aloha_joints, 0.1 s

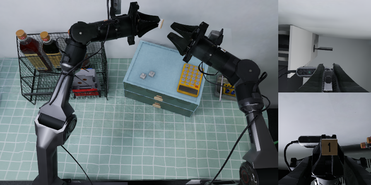R joints 2 87 -85 92 48 5, 418 -107 467, 60 80 4, -7 10 -99, 32. L joints -20 124 -146 -67 58 -37, 457 -51 466, 32 -94 -10, 7 -8 99, 7. Camera -1 1 937, 43 -1 -90, 0 -100 1
[-0.351, 2.170, -2.542, -1.169, 1.011, -0.638, 0.07, 0.027, 1.521, -1.477, 1.603, 0.845, 0.089, 0.32]

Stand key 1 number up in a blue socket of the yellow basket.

[-0.351, 2.170, -2.542, -1.169, 1.011, -0.638, 0.02, 0.054, 1.534, -1.499, 1.573, 0.799, 0.104, 0.34]
